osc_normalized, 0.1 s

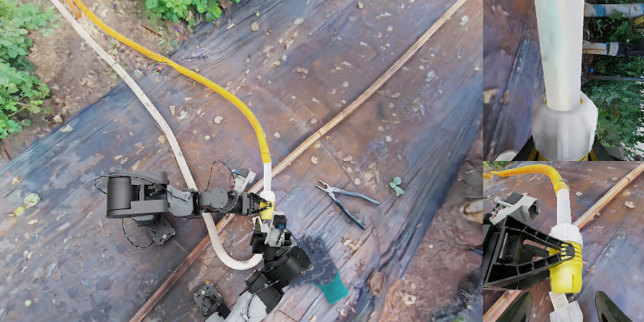R 284 -69 117, 48 68 -55, 74 -65 -17, 63. L 316 -25 95, 76 -61 -23, 15 -18 97, 42. Camera 179 -75 1002, 18 22 -96, 79 -62 0

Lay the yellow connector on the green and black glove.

[0.025, 0.028, -0.025, -0.003, -0.002, 0.007, -0.39, 0.000, 0.000, 0.000, 0.000, 0.000, 0.000, 0.39]
